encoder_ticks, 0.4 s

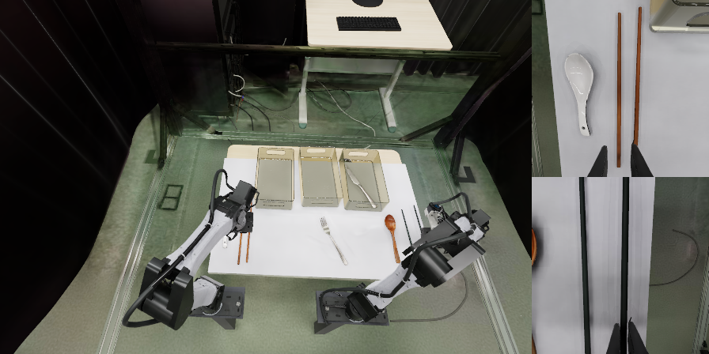R joints -56 105 67 -40 -13 -55, 238 -509 40, 31 -3 -95, 0 -100 3, 6. L joints -23 71 51 -56 -6 -21, 232 154 109, 27 0 -96, -1 -100 -1, 17. Camera -154 48 981, 56 2 -83, 4 -100 0
1410,3238,2805,1588,1896,1426,6,1790,2855,2625,1416,1982,1809,17

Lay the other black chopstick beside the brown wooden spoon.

1408,3266,2780,1608,1896,1425,0,1790,2855,2625,1416,1982,1809,17
